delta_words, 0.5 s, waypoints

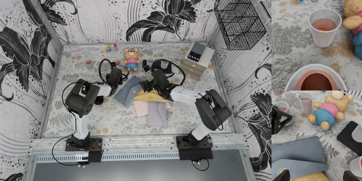R 56 880 529, -48 59 65, 80 0 60, 76. L -143 953 608, -3 60 80, 100 1 3, 49. Camera 995, 0 89 46, 100 0 0

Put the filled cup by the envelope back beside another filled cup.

R right 0 open 1 L left 51 up 80 away 56 cw 10 tipright 1 close 2
